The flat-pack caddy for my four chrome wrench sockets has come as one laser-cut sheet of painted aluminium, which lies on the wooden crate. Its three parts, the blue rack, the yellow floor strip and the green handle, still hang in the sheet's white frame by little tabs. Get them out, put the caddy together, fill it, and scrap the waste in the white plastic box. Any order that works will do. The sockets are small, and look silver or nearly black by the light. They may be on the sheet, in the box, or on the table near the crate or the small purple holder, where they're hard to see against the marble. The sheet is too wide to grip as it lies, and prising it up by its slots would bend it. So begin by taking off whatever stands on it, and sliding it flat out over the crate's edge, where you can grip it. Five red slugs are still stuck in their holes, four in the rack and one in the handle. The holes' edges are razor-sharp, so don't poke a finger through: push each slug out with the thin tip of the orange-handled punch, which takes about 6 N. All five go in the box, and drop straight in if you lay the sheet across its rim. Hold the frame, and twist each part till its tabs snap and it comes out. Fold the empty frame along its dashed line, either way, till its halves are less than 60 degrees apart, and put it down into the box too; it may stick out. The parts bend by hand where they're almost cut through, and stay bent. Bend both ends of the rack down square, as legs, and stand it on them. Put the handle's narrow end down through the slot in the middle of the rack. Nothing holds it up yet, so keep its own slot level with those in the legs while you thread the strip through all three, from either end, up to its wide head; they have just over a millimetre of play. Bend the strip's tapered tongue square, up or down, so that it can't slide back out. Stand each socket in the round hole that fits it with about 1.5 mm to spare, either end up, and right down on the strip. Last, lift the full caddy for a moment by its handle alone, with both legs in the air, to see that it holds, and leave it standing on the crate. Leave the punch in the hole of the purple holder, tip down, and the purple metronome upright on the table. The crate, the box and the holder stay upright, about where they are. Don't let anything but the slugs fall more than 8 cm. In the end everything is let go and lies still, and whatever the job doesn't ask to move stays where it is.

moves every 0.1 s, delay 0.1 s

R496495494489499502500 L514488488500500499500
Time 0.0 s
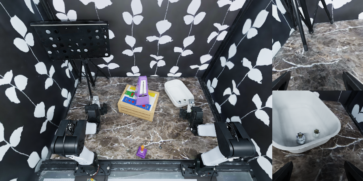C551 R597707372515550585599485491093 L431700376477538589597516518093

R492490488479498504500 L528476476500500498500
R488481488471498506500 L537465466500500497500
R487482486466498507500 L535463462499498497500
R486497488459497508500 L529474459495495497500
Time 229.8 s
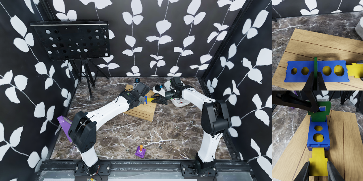C551 R528684375413549505506501600033 L503673375504570571600501494004

R498500499
R498500499 L498501500
L498502500
L499502500
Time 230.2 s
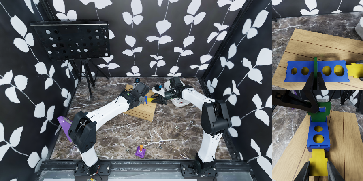C551 R528684375413550505506501600033 L503673375504570571600501494004

R499501499 L499503499
L499503500
R498501500 L499502500
R496501500 L499501500
R494501500 L499501499
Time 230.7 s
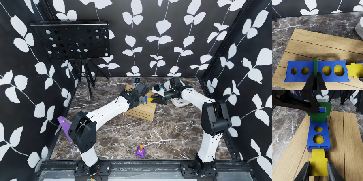C551 R528684375413550505507501600033 L503673375504570571600501494004

R492501500 L499500500
R493501500 L498500500
R492501500
R491501500
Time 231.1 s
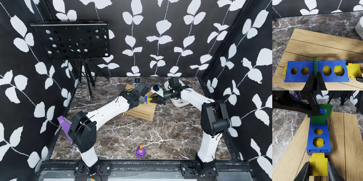C551 R526684375414550506507500600033 L503673375504570571600501493004

R492501501
R492501501
R491501501
R492501501
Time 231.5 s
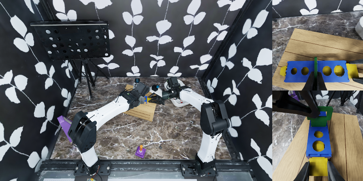C551 R524683375414550506507500600033 L503673375504570571600501493004

R493501501
R494501501
R494501501
R495501500
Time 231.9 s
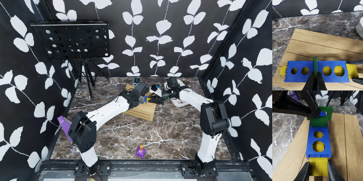C551 R523683375414551506508500600033 L503673375503570571600502494004

R495501500
R495501500
R496502500
R497502500
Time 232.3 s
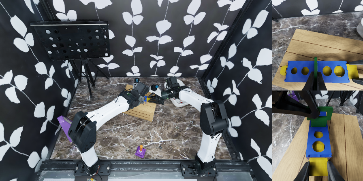C551 R523683375414551507508500600033 L502673376502570571600502495004

R498502500
R499502499
R499502499
R499502499
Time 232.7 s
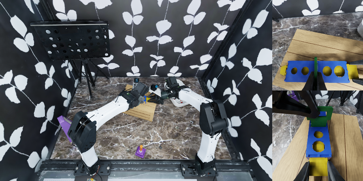C551 R522684376414551506508500600033 L502673376502570572600502495004

R499501499
R499502499
R499502499
R499501499
hold
R499500498500500500490 L500500500
L500500500500500500514
L500500500500500500511
L500501500500500500509
R502500500 L494506498498499504500
R504500500 L493510496497499505500
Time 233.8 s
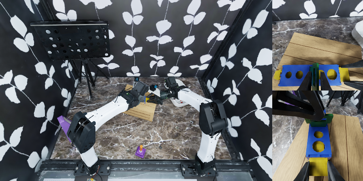C551 R521684375414551506507500600033 L504671377507567574600497494014

R504500500 L492510496496499505500
R504500500 L493510496496499505508
R504500500 L493509497497499505508
R503500500 L495507499498499504500
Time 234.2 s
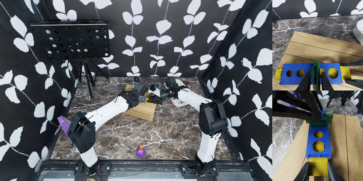C551 R521684375414551506507500600033 L503672376505569572600499494020

R502500499 L497505500
L499504501
L500503501
L499491490
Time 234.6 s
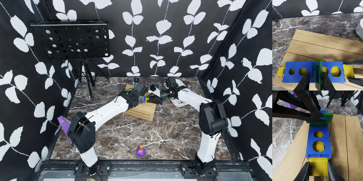C551 R521684375414551506507500600033 L502673376503570572600501494022

L499480478
L493478478500511500500
L485475484500521499500
L479481495500530499500
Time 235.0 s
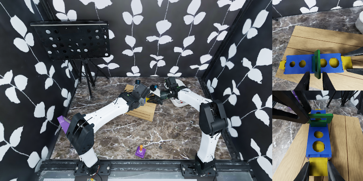C551 R521684375414551506507500600033 L501671370504572570599505489022

L481492504499535499500
L490501507499540500493
L496504506499544499493
L498500504500546498493
